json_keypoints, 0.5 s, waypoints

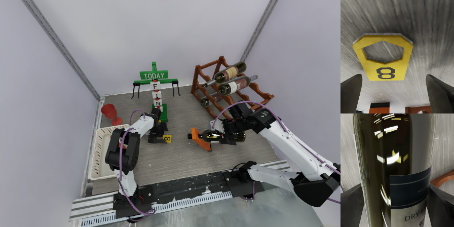R 198 -205 176, 16 41 -90, 98 -16 10, 74. L 311 91 19, -2 -18 -98, 97 -23 3, 81. Camera -27 107 824, 53 -8 -84, -17 -99 -1
{"right": {"points": [179.1, -254.3, 283.7, 151.8, -197.4, 171.3, 244.1, -212.4, 180.6]}, "left": {"points": [312.7, 113.1, 137.3, 359.6, 79.1, 20.7, 261.6, 102.8, 18.0]}}

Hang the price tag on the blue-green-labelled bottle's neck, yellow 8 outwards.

{"right": {"points": [179.2, -254.5, 283.6, 154.3, -197.9, 171.6, 241.5, -211.9, 180.3]}, "left": {"points": [305.1, 111.8, 129.7, 348.6, 78.7, 11.7, 251.6, 103.3, 11.5]}}
